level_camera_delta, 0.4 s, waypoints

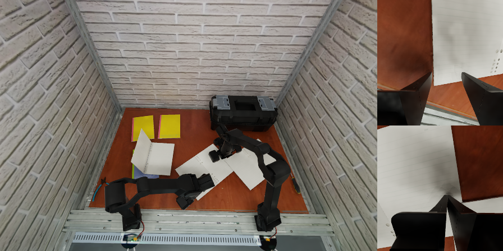R 214 867 458, -2 100 6, 92 0 39, 0. L 51 860 251, 22 95 20, 76 -30 58, 48. Camera 890, 1 78 63, 100 -1 0

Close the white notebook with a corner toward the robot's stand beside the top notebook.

R500508500500500499500 L499506500500501500499
